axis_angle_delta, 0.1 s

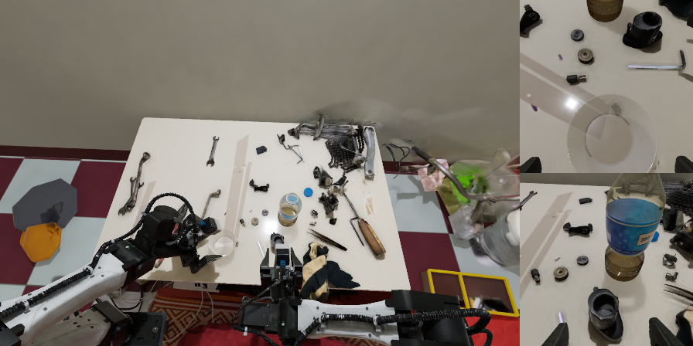R 184 -11 87, 94 0 -34, 1 -100 4, 60. L 216 178 80, 27 -69 -68, -92 -39 2, 94. Camera 20 47 823, 49 0 -87, 1 -100 1

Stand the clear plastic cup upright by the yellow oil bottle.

right position: -0.1 0.2 -0.7; rotation: 0.35 -0.91 -0.23 4.1; gripper: 5.9
left position: -0.1 -0.6 0.5; rotation: -0.60 -0.43 -0.67 3.3
